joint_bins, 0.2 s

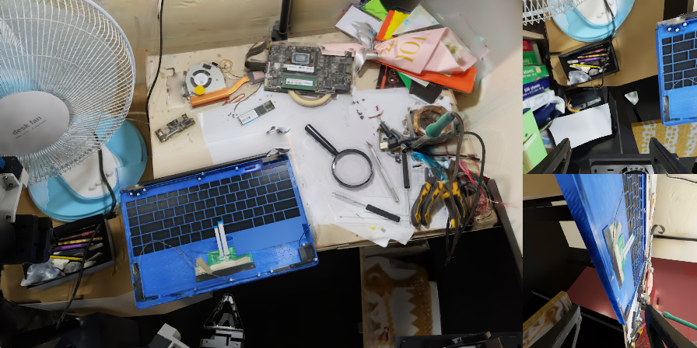R joints 98 142 94 -72 62 35, 93 71 19, 91 -10 -41, 40 -8 91, 60. L joints 18 65 53 -68 3 18, 194 363 138, 16 0 -99, -1 -100 0, 74. Camera 29 17 810, 36 -1 -93, -4 -100 0

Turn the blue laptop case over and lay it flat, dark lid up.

122 133 118 165 149 96 166 128 128 128 128 128 128 203
